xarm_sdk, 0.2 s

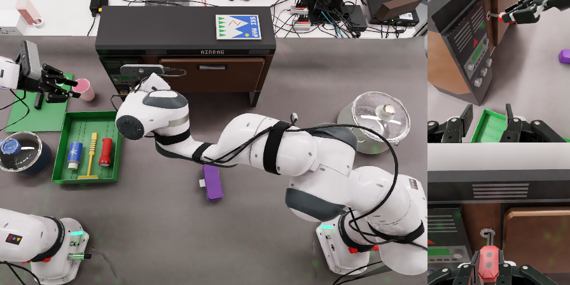R 502 174 301, 83 0 -57, 0 -100 1, 28. L 448 428 319, 23 -63 -74, -94 -35 0, 47. Camera -57 0 1049, 39 -4 -92, -3 -100 3
right.set_servo_cartesian([502.3, 173.5, 301.5, 179.1, -55.6, 0.8])
right.set_gripper_position(265)
left.set_servo_cartesian([448.4, 427.7, 318.9, 179.7, -42.1, -69.3])
left.set_gripper_position(452)

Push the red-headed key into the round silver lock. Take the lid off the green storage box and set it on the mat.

right.set_servo_cartesian([515.9, 178.2, 300.4, 179.8, -55.6, 0.6])
right.set_gripper_position(87)
left.set_servo_cartesian([448.5, 427.7, 318.9, 179.6, -42.0, -69.2])
left.set_gripper_position(456)
